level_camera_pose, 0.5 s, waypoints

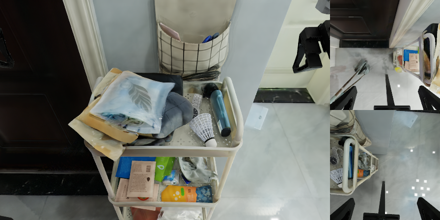R 294 258 356, -2 91 42, 100 0 6, 95. L -336 249 355, 2 89 46, 100 -2 0, 95. Camera 470, 0 73 69, 100 0 0
R573564339498591542600500506095 L416562339502589546600498500095

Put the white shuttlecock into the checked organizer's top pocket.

R549578334501598521599497511066
